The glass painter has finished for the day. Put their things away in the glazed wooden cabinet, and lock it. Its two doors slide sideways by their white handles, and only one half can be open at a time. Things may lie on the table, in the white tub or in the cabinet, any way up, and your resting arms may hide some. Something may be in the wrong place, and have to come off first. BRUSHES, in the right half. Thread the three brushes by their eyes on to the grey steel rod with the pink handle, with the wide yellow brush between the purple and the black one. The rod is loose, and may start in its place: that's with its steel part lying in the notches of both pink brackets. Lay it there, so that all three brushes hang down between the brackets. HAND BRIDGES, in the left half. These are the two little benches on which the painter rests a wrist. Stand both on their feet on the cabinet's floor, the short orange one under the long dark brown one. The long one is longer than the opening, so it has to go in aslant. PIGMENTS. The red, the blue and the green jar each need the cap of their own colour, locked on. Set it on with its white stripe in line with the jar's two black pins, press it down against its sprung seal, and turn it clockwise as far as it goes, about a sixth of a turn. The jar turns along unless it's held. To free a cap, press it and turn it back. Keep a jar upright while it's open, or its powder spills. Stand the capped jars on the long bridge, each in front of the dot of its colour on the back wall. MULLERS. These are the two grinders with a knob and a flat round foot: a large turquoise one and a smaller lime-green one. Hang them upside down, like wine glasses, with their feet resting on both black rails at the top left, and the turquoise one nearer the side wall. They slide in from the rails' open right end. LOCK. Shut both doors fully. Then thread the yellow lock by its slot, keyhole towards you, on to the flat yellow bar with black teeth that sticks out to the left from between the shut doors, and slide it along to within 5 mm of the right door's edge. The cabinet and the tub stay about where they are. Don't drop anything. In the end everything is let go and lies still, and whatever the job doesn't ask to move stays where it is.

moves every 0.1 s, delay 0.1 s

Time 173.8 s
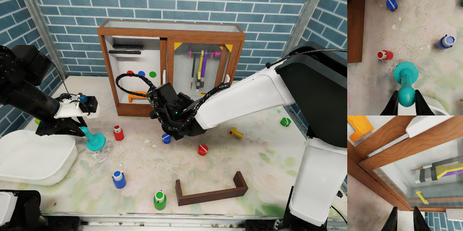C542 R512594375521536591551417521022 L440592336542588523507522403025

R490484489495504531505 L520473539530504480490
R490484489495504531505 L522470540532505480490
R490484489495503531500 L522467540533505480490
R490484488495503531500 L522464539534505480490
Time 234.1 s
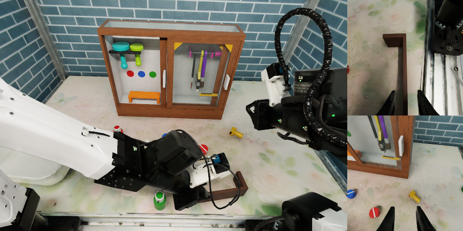C542 R557576347485550585598500518029 L525610302570571511516500401033

hold
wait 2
L503501501
L505503502
L509507503
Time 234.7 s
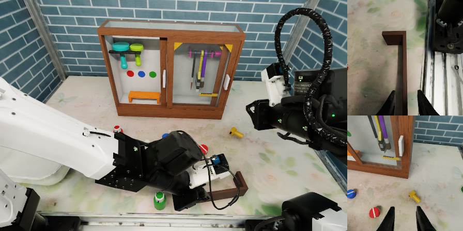C542 R557576347485550585598500518029 L524611302569572511516500401033

L513509504
L516509504
L517506505501500497500
L515503505501500496500
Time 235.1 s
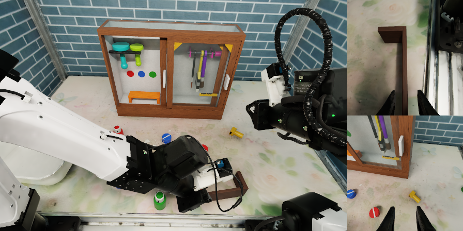C542 R557576347485550585598500518029 L527616302567574510516500401033

L513499504501500496500
L511498502501501496500
L511498502501501496500
L511500502501501496500
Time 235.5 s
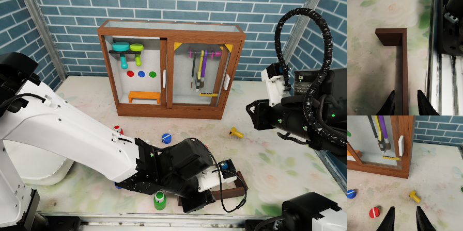C542 R557576347485550585598500518029 L529618303567573511516500401033

L511501502501501497500
L510500502501501497500
L509498501501501497500
L507497501501501497500
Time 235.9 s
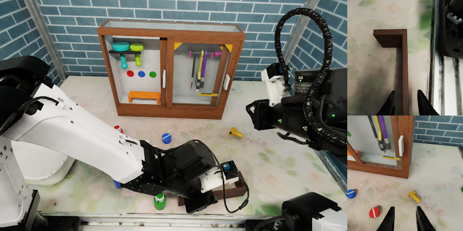C542 R557576347485550585598500518029 L531619303567573511516500401033

L506497501501501497500
L505496501501501497500
L504496500501501497500
L504496500501501497500
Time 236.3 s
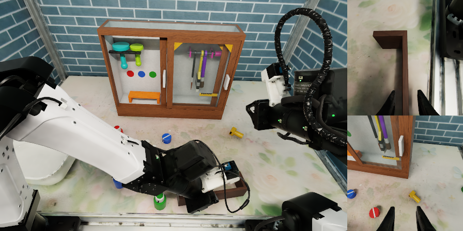C542 R557576347485550585598500518029 L532620304568573511516500401033

L504496500
L503497500
hold
L500500499500501500468
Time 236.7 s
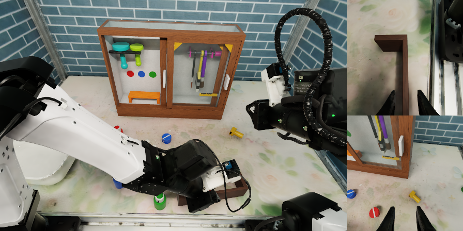C542 R557576347485550585598500518029 L533618304569571511516500401033

L500501499500501500468
L499501499500500500488
L499501499500500501494
L499502500500500501494
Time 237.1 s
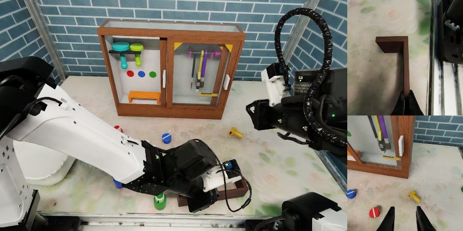C542 R557576347485550585598500518029 L533618304570571511515500401008

L499501500500500501494
L499502500
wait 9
L499498500
L499494500
L499486500
L498478500
L496466501499499499494
L495454502498498497494
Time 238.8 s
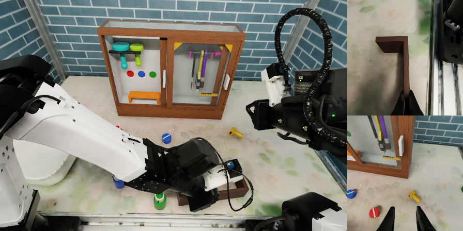C542 R557576347485550585598500518029 L533618304568573510515500401008

L493442507495497494494
L493435511493495490494
L494449510494496491494
L489455510490495491494
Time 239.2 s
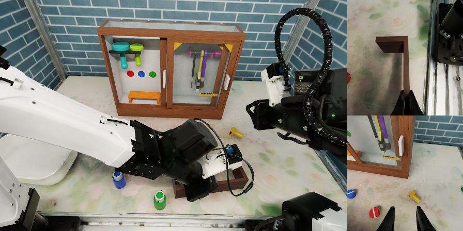C542 R557576347485550585598500518029 L530606306568572510517497402008

L485457511487494490494
L486461511488494490494
L484456513487493487494
L480459512484493487494
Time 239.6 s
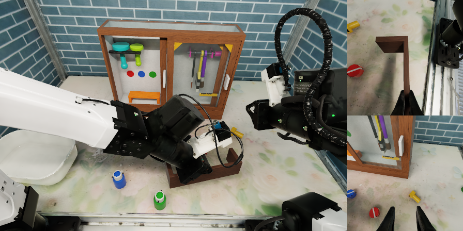C542 R557576347485550585598500518029 L526598311571570507524486404008

L480467509485494489494
R498500500501500499500 L476468511483493488494
R496500499502499498500 L475469510481493487494
R496500499502499498500 L479473505483495489494
